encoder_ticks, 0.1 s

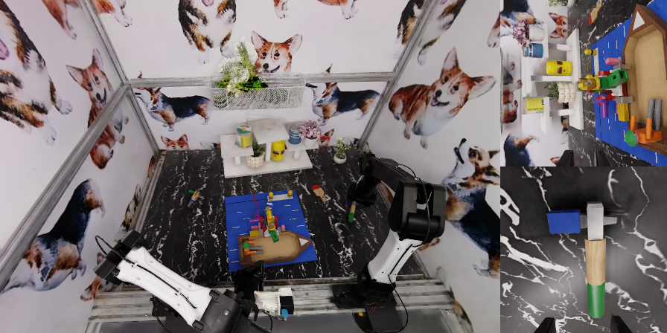R joints -12 105 76 -61 0 20, 324 -370 71, -1 0 -100, -51 -86 0, 35. L joints -118 72 57 -68 -67 -5, 41 50 232, 80 -46 -39, -43 0 -90, 16. Camera -145 74 863, 66 -1 -75, -3 -100 -2
1907,3241,2912,1348,2051,2273,35,710,2866,2693,1279,1281,1988,16

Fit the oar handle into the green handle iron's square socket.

1893,3269,2932,1369,2057,2230,37,710,2866,2693,1279,1281,1988,16
